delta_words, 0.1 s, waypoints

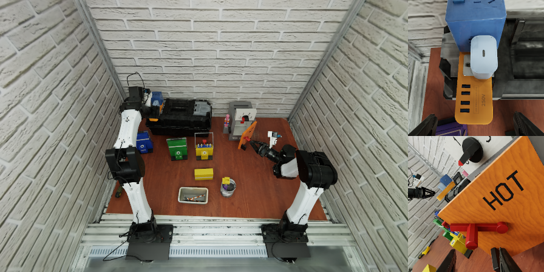R 279 742 539, -75 1 66, 50 67 55, 44. L -289 636 668, 3 73 68, 100 2 -6, 79. Camera 885, 1 78 62, 100 -1 0

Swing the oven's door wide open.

R right 10 up 5 near 13 tipaway 1 open 1 L right 0 tipnear 1 open 1
